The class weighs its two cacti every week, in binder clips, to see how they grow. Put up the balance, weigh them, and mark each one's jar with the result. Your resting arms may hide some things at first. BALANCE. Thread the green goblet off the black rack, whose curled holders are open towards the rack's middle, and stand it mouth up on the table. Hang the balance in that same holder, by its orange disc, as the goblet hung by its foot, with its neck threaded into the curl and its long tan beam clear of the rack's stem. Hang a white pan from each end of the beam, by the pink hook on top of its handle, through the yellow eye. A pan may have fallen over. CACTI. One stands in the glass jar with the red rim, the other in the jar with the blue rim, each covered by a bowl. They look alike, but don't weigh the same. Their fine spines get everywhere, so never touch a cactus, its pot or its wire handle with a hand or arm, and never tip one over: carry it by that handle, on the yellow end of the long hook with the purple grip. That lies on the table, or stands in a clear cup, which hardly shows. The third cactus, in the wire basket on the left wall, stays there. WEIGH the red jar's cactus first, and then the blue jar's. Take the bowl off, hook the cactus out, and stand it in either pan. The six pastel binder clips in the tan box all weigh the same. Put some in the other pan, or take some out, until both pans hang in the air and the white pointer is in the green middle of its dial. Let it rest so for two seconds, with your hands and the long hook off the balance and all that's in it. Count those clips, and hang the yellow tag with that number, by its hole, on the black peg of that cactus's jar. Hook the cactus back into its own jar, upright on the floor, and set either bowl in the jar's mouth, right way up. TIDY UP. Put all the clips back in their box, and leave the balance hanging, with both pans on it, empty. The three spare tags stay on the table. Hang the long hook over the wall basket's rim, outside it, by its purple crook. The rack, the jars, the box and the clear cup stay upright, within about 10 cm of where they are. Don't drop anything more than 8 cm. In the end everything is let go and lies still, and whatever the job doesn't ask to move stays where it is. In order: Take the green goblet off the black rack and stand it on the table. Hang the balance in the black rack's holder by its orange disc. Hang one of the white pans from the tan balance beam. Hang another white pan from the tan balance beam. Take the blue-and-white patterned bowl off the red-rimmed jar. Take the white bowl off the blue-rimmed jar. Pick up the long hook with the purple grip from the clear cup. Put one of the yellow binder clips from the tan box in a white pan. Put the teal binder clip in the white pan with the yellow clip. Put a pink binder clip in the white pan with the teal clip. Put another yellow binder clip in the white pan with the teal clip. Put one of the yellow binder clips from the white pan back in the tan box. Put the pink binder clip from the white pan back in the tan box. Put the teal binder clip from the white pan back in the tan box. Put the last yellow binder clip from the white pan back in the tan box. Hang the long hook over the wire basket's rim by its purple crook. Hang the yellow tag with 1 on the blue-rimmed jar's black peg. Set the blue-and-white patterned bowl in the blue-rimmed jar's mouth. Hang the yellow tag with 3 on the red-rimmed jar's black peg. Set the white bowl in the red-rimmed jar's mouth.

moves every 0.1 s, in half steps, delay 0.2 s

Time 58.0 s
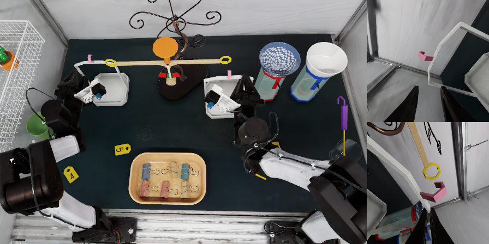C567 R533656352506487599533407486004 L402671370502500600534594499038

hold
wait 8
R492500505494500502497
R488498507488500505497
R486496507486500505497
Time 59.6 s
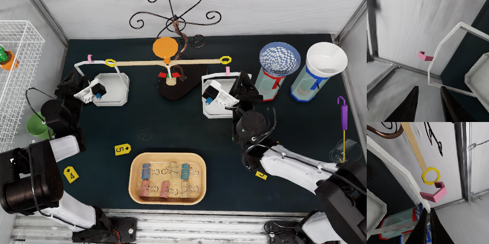C567 R531654354505494600536407492004 L402671370502500600534594499038

R499508512
R498508506
R500512504
R500512504
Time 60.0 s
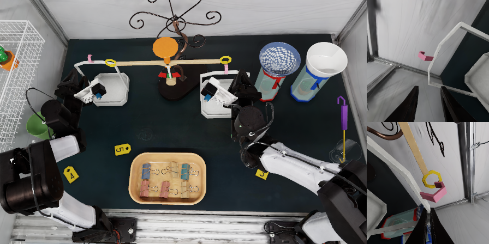C567 R530654355505495600537407494004 L402671370502500600534594499038

R500510504
R500510504
R500510504
R500508504
R500508504
R500504502
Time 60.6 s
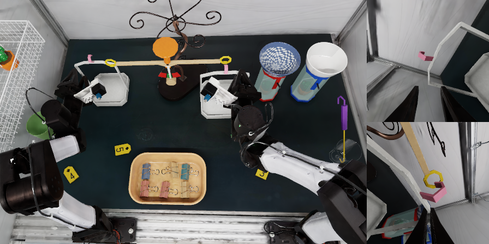C567 R530655355505496600536407495004 L402671370502500600534594499038

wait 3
R500500506
R501498514498498500497
R501498520
R501500520
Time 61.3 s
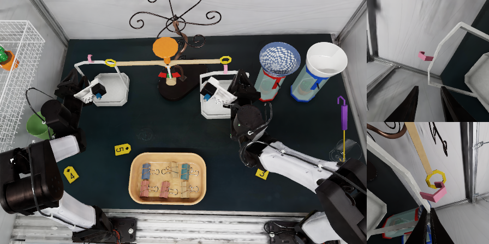C567 R531655357506497600536407495004 L402671370502500600534594499038

R497504520
R494506521
R494506521
R496502520
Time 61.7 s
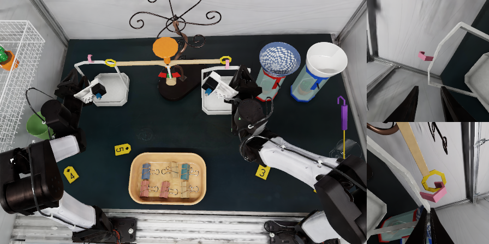C567 R531655360507497600536407495004 L402671370502500600534594499038

R495502512
R494502506
R494502500
R494502500
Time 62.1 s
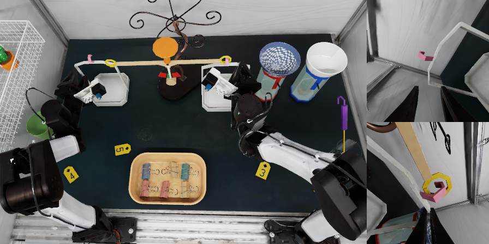C567 R531655362506497600536407495004 L402671370502500600534594499038

R496512500
R496520498
R496530498
R498532496
R498538494
R495544492
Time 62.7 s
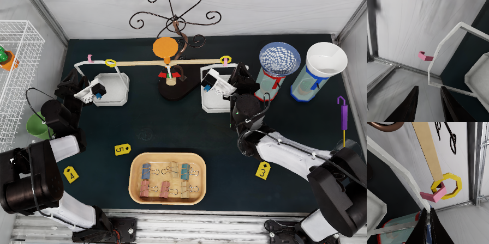C567 R530658363506498600536407496004 L402671370502500600534594499038

R495544492
R497538492
R497530490
R499518490
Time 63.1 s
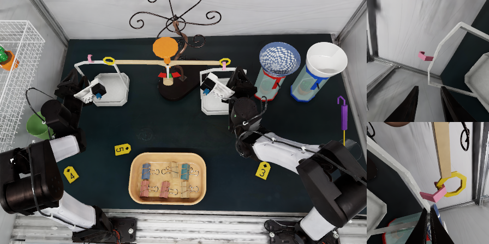C567 R530665364506499600535406497004 L402671370502500600534594499038

R497518490
R497520488
R497526488
R495530488
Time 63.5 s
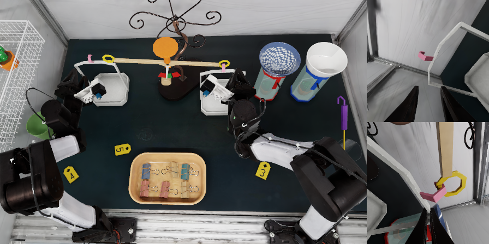C567 R530666364506498600536407496004 L402671370502500600534594499038

R495528488
R495520486
R497514486
R497512486
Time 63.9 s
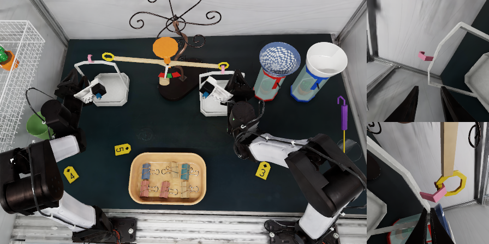C567 R530669364506498600536407496004 L402671370502500600534594499038

R497512488
R497512488
R497512490
R500506494
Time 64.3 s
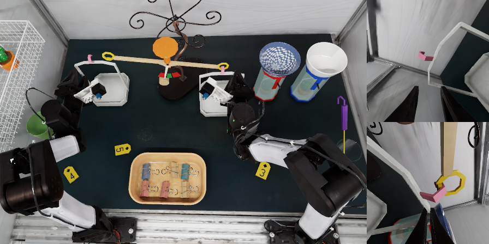C567 R529670363505498600536407496004 L402671370502500600534594499038

R500504498
R502500500
hold
R502502500500500500527 L499500518
